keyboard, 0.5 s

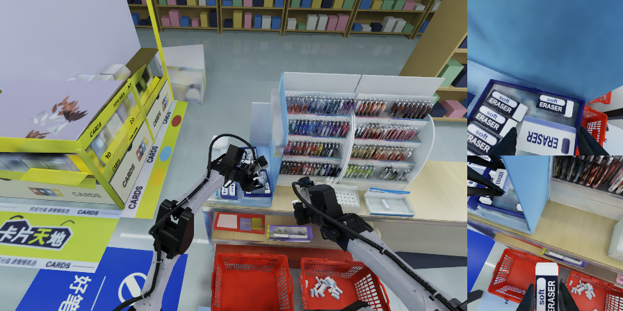R 232 706 401, -17 71 68, 97 -1 25, 20. L 103 754 547, 74 64 21, 30 -2 -95, 52. Camera 892, 0 74 68, 100 0 0

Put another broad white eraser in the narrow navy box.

R> x11 L> a35 f11 w15 q22 x12
